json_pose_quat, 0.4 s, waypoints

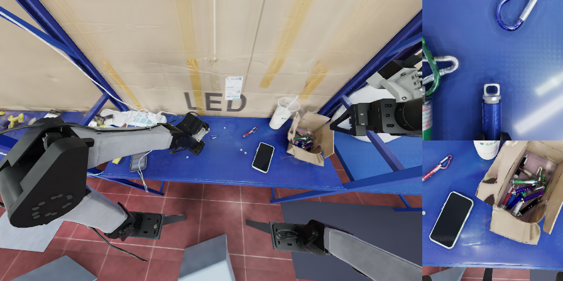R 271 -348 299, 46 3 -89, 3 -100 -2, 91. L 341 99 17, 33 -21 -92, -55 -84 0, 12. Camera 56 1 550, 52 6 -85, 6 -100 -3
{"right": {"position": [0.271, -0.348, 0.299], "rotation": [0.015, -0.972, -0.011, -0.235], "gripper": 0.091}, "left": {"position": [0.341, 0.099, 0.017], "rotation": [0.056, 0.938, -0.281, 0.194], "gripper": 0.012}}

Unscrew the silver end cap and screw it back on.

{"right": {"gripper": 0.092}, "left": {"position": [0.343, 0.098, 0.018], "rotation": [0.058, 0.937, -0.282, 0.198], "gripper": 0.000}}
